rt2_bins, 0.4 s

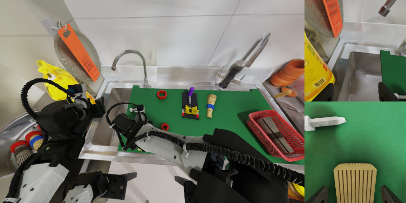R 270 84 34, 56 4 -83, 4 -100 -1, 71. L 316 286 196, 93 16 -34, 17 -99 0, 59. Camera 78 -2 556, 55 7 -83, 7 -100 -3

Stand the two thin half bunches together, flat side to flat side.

0 128 128 128 128 128 128 222 128 128 128 128 128 128 94
